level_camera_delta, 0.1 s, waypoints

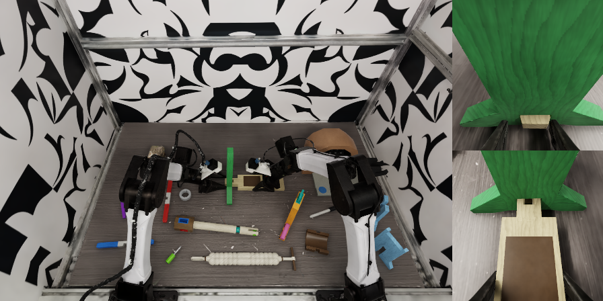R 111 854 536, -70 71 1, 1 0 100, 60. L -16 861 543, 94 35 2, 1 2 -100, 43. Camera 882, 0 78 63, 100 0 0

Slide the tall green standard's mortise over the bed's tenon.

R501500501501499500487 L519499492498501497501
